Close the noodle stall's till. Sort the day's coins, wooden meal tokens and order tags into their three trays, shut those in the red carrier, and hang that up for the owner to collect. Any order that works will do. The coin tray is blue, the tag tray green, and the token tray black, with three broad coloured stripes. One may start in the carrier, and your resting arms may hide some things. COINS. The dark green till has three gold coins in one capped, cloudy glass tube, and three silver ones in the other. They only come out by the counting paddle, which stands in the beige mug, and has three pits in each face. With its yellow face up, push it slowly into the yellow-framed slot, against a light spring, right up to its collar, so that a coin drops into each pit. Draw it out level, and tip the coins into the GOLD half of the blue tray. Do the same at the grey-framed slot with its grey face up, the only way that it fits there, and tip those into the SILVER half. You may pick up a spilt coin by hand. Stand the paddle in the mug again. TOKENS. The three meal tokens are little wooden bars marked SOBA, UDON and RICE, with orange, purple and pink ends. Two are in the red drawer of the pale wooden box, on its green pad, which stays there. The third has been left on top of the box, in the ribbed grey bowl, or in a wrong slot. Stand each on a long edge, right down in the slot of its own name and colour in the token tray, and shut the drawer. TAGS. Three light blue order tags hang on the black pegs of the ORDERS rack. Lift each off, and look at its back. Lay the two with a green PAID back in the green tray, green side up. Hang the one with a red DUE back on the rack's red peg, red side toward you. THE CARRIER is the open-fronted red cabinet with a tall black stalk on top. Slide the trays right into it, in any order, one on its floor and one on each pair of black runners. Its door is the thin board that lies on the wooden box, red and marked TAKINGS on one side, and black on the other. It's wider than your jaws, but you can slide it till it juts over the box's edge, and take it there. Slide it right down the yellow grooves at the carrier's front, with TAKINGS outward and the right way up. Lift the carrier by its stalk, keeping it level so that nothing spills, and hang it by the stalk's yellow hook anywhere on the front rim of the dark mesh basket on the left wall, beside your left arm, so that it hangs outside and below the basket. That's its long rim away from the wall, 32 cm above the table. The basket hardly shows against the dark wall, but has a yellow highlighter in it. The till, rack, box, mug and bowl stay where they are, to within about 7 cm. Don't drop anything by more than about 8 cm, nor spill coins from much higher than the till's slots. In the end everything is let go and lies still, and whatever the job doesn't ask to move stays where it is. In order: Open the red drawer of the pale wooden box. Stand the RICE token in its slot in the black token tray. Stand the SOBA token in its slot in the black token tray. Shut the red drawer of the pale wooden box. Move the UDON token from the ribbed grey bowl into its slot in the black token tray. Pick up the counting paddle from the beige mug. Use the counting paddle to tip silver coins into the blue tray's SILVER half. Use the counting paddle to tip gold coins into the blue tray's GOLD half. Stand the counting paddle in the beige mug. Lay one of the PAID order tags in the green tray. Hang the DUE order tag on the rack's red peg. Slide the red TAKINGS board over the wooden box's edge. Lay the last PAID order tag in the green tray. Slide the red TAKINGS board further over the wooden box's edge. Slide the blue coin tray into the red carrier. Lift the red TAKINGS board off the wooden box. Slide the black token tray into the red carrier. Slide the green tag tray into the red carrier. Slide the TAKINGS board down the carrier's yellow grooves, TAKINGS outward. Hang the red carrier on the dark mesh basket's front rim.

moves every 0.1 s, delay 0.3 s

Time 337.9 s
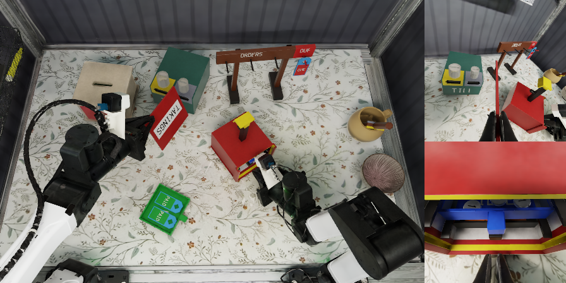C567 R534727325452551571583500556005 L467668337555530578583467455004

R480506457494486492518
R481501459494487493500
R482504462493488492500
R481503463492488493500
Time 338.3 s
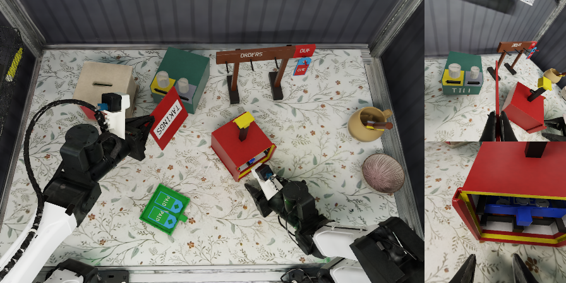C567 R529722316444550566576499565038 L467668337555530578583467455004

R487502475494492494500
R487501475494493495500
R484502473494492494500
R477498467495490495500
